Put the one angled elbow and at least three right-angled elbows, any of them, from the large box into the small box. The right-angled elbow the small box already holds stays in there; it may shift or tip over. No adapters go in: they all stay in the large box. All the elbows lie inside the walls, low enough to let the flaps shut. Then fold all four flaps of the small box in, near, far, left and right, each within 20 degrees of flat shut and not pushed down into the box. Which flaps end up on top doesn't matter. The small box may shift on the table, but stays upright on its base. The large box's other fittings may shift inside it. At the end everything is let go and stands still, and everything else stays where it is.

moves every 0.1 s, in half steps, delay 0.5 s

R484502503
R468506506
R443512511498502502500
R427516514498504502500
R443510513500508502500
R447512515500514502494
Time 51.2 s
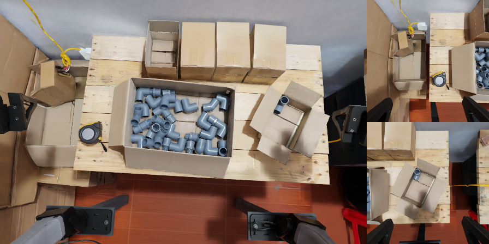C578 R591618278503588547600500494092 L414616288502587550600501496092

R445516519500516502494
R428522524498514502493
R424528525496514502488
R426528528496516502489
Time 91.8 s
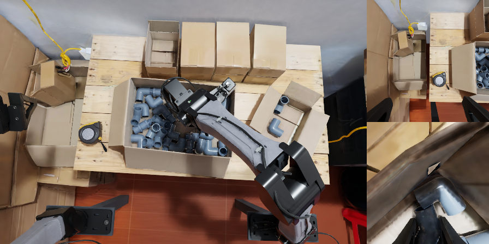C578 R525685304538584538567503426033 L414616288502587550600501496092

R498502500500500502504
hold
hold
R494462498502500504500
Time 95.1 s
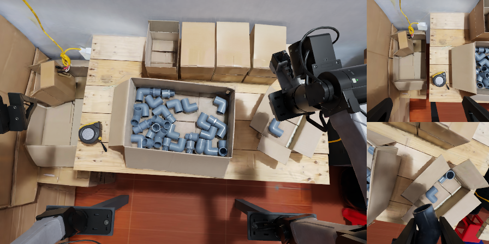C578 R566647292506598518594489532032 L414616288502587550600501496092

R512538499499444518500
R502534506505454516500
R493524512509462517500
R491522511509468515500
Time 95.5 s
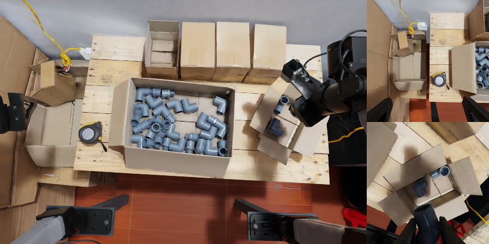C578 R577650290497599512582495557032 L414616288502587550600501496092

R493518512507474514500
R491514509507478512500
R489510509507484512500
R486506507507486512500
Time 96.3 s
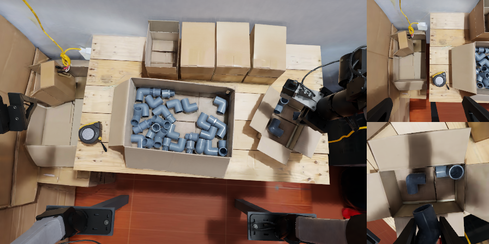C578 R585664288487599504557504582032 L414616288502587550600501496092

R484494505505496510500
R486490507505498510500
R484490505503498510500
R484490505503498510500
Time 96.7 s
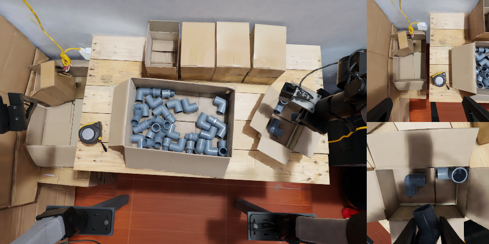C578 R585667288486599504552504585032 L414616288502587550600501496092

R484488505503498510500
R484488505503498510500
R484488505503500510500
R484488503503500510500
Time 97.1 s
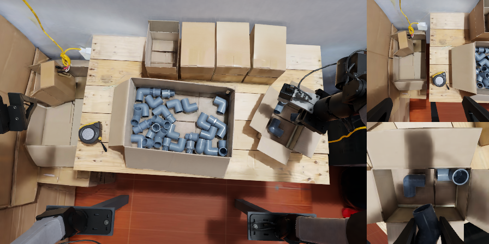C578 R585668289486599505551503586032 L414616288502587550600501496092

R484488503503500510500
R484488505503500510500
R484488505503500510500
R484488505503500510500
R484488505503500510500
R484488503503500510500
R486488503504500508500
R492488504504500506500
R494490502
R494490502
R496490502
R496490502
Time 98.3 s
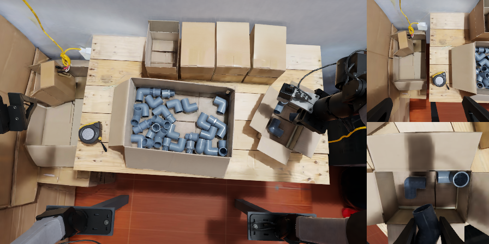C578 R584668289484599505551504586031 L414616288502587550600501496092

R496490502
R496490502
R496490502
R498490502
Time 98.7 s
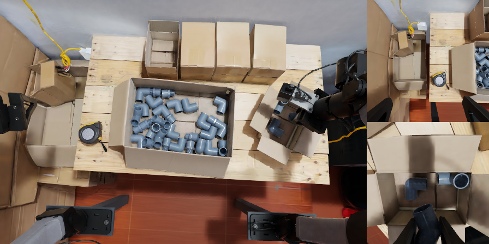C578 R583667289482598505551504586031 L414616288502587550600501496092

R498490502
R500492500
R500492500
R500492500
R500492500
R500492500
R500492500
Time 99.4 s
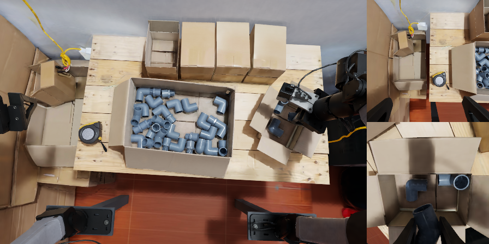C578 R583667289481598506551505586031 L414616288502587550600501496092

R500492500
R500492500
R500492500
R500492500
R500492500
R500494500
R500496500
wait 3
R503512510502498506500
R507526520505498512500
R507546524507498518500
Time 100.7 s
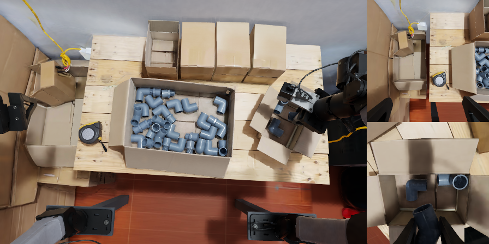C578 R583667289481598506551504586031 L414616288502587550600501496092

R504568526509496523500
R499586520505494518500
R493592512499494514500
R493570512500496508500
R498560508
R502556502
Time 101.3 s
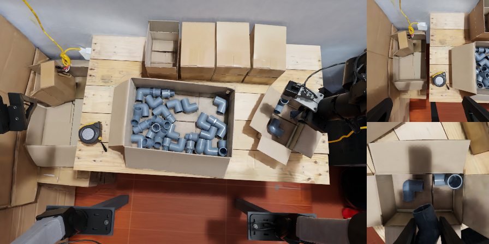C578 R584667291476597511551503586031 L414616288502587550600501496092

R502552498
R499550490
R495548486
R491546479494498504500
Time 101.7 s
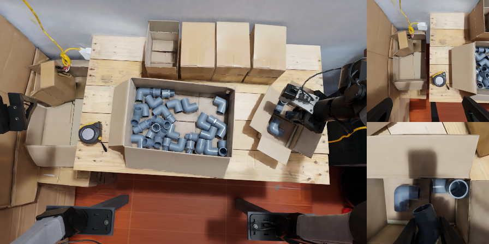C578 R584675292471595512549504587031 L414616288502587550600501496092

R491540481
R491532483
R489528481
R491522485
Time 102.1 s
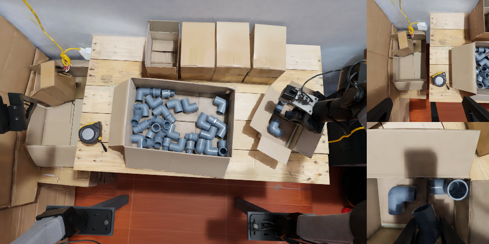C578 R585678292470595513549503587031 L414616288502587550600501496092

R492516492
R494512498
R494512498
R494514496
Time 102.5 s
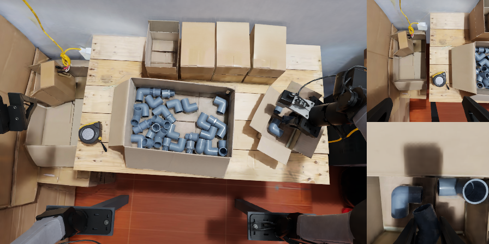C578 R584681290469595510548506587031 L414616288502587550600501496092

R494514494
R492514494
R492514494
R494512496
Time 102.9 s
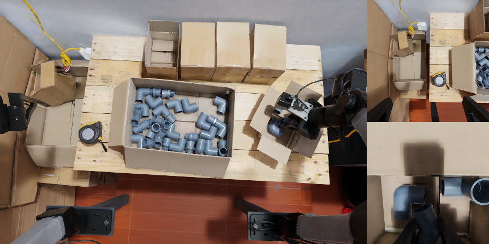C578 R584682289469595510548506587031 L414616288502587550600501496092

R494512496
R494512496
R494512496
R494512496
R494512496
R494512496
R496508498
R498504502
hold
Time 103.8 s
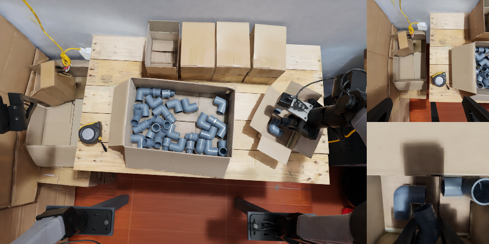C578 R584682289469595510548506587031 L414616288502587550600501496092

hold
hold
hold
R498502500500500500514
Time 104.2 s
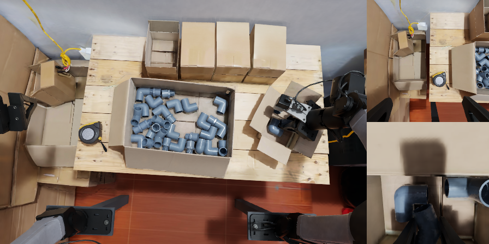C578 R583684288469595510548506587031 L414616288502587550600501496092

R498502500500502500508
hold
hold
hold
hold
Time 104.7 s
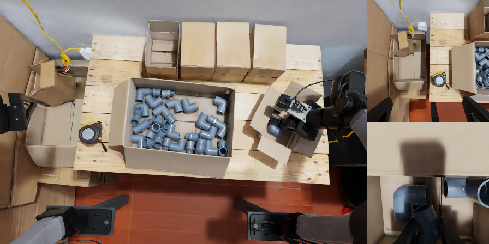C578 R583683288469594511548506587033 L414616288502587550600501496092

hold
R504470500502502498500
R508440502506500498500
R506416500506500496500
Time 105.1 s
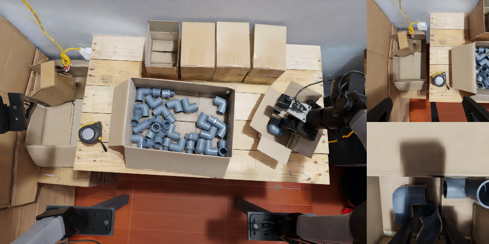C578 R583684288469594511548506587040 L414616288502587550600501496092

R504402494502498496500
R473400488500492494500
R443404483498486492500
R421424481497482490500
R419440483497484488500
R433456488497490486500
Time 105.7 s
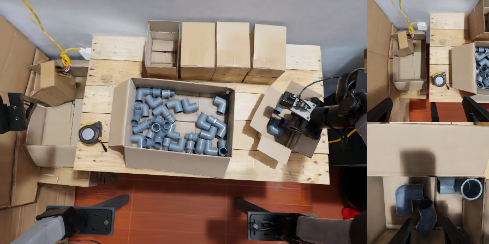C578 R584676290471594517548500588040 L414616288502587550600501496092

R436466494499492482500
R436466502503490480500
R436466506505490478500
R435474510505490476500
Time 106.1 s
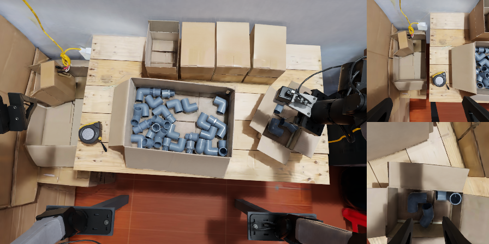C578 R574662290471594520540493591040 L414616288502587550600501496092

R435484512504490474500
R437494514502490474500
R437502516502490474500
R437508516500490472500
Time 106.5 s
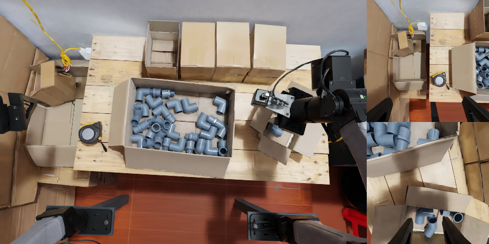C578 R560657290474595519529489595040 L414616288502587550600501496092

R439506516502490472500
R437506518504490472500
R437508520506490472500
R439512520506490472500
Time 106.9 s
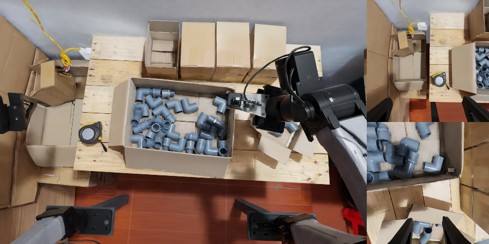C578 R546653291478595521518482597040 L414616288502587550600501496092

R437520522506492472500
R436528524506492472500
R440530524504492472500
R467526520503498478500
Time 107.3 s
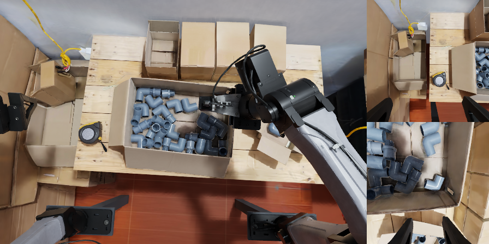C578 R533653292484596522506479598040 L414616288502587550600501496092

R479530519503500480500
R487532519503502482500
R479536521505500482500
R475536523505498484500
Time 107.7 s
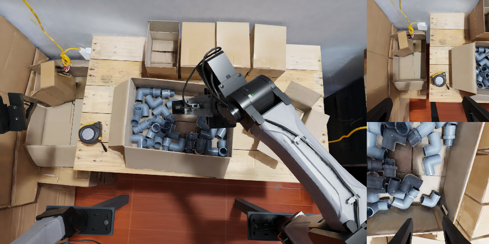C578 R519655294489597523495476597040 L414616288502587550600501496092

R479530523505500486500
R486524525507500488500
R493524524507502488500
R495526522507502488500
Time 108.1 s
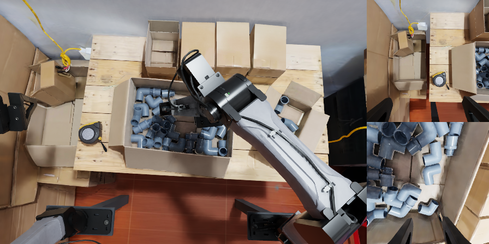C578 R513658295492597524491476597040 L414616288502587550600501496092

R493532522507500488500
R491536521507500488500
R493534522507500490500
R497532520505502490500
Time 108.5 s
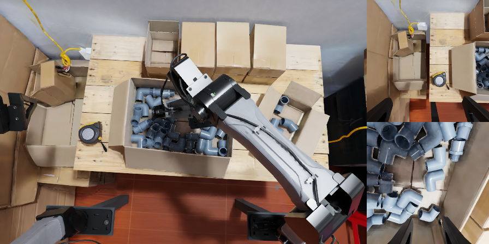C578 R511662295495597522488477597040 L414616288502587550600501496092

R499530516505502488500
R501530514503502488500
R501530514503502488500
R501530514503502488500
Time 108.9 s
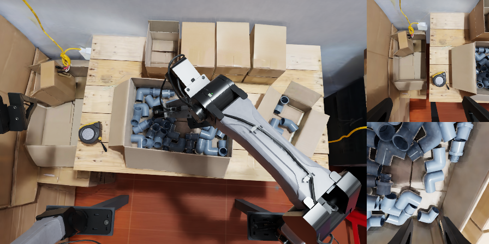C578 R510663295496597523487476596040 L414616288502587550600501496092

R501530514503502488500
R501530514503502488500
R501528514503502488500
R501528514503502488500
R499522512502502492500
R499512512504502494500
R497510512504500494500
R499510512504502494500
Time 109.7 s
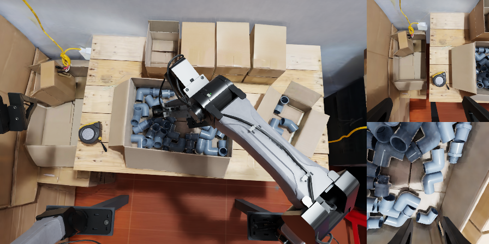C578 R510663296496597524487476596040 L414616288502587550600501496092

R499510512504502494500
R497510512504502496500
R497510510504500496500
R497510510504500496500
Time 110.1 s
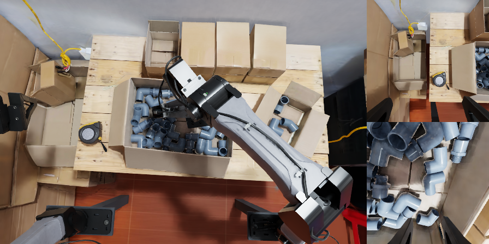C578 R510665296498597523487477596040 L414616288502587550600501496092

R499510510504502494500
R500510508502500494500
R500510508502500494500
R500510508502500494500
R500510508502500494500
R503526512504496496500
R505542516506492500500
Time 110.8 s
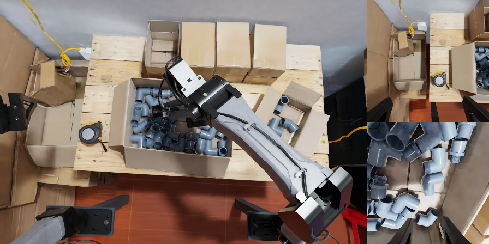C578 R510665297498597524487476596040 L414616288502587550600501496092

R509552519508486502494
R511546521510484505494
R504526526513482509500
R502508532515486513500
R498492528513488513500
R495484524513490513500
R493482520511492513500
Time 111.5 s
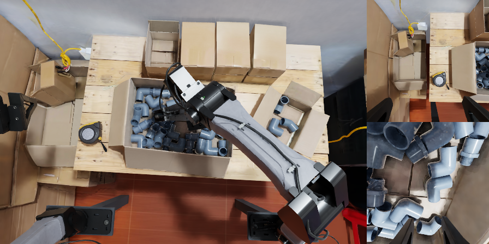C578 R511673296500597523483477596036 L414616288502587550600501496092

R495486516509492511500
R497486516507494510500
R499488516507494510500
R499488512506496508500
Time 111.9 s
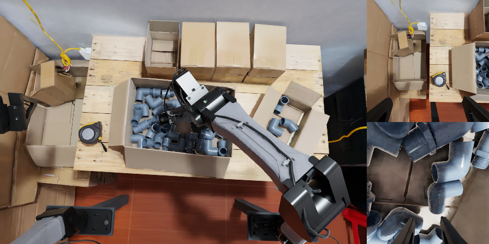C578 R512680298498597526478474594035 L414616288502587550600501496092

R499486510504496508500
R500482508504496508500
R500482508504496508500
R500482506504496506500
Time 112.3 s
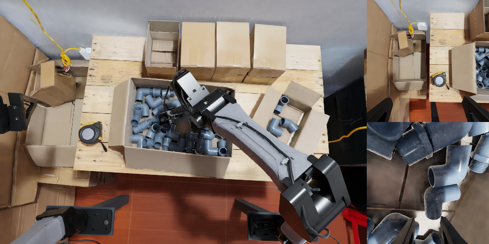C578 R511682300496596528476472593035 L414616288502587550600501496092

R502482506504498506500
R502482506504498506500
R502482506504498506500
R502482506504498506500
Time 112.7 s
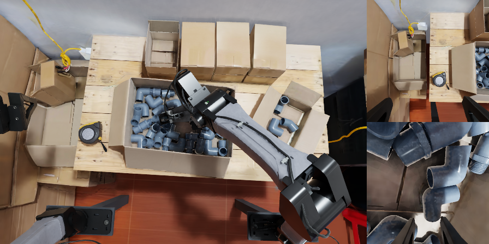C578 R511682300495596529476471592035 L414616288502587550600501496092

R502482504504498506500
R502482504504498506500
R502482504502498506500
R500480506504498506500
R500480506504498506500
R500478506504498506500
R500478506504498506500
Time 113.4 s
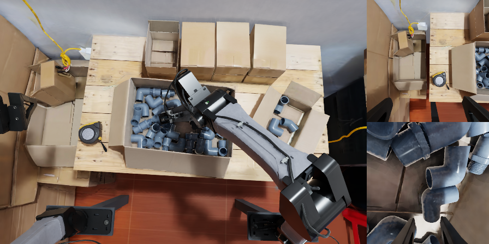C578 R511682300494596529475471592035 L414616288502587550600501496092

R500480504504498506500
R500480504504498506500
R500478504504498506500
R500478504504498506500
R504476508504498506500
R505474510504498506500
R505474510504498506500
R504474508504498506500
R500474506504498506500
R498474506504498506500
R500474506504498506500
R498474506504498506500
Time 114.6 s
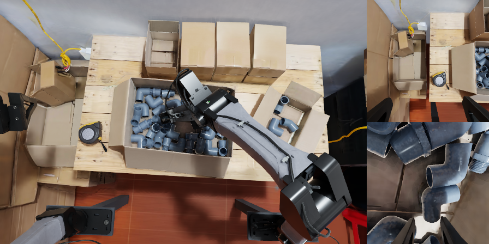C578 R512683301494596529475471592035 L414616288502587550600501496092

R498474506504498506500
R500474506504498506500
R500474506504498506500
R498474506504498506500
R500474506504498506500
R500474506504498506500
R500474506504498506500
R500474506504498506500
R500474506504498506500
R500478504504500504500
R498484502
R498494500
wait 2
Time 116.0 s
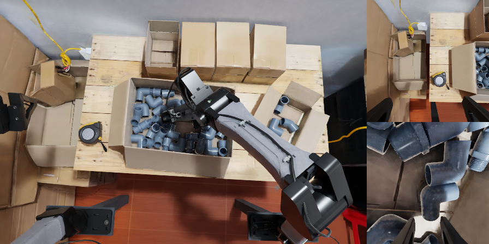C578 R512682301493595529475470592035 L414616288502587550600501496092

R496510502
R496520506
R494530508
R493538510
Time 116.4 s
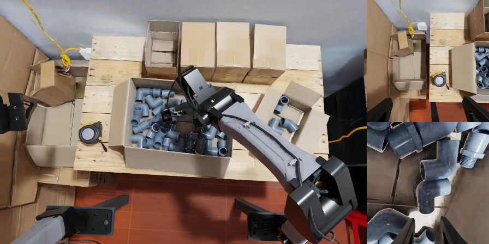C578 R512679302492595530476468592035 L414616288502587550600501496092

R496538508
R498546506
R500554504494500498500
R502558502492500496500
R504562502492500496500
R504564502492500494500
R502560500492500496500
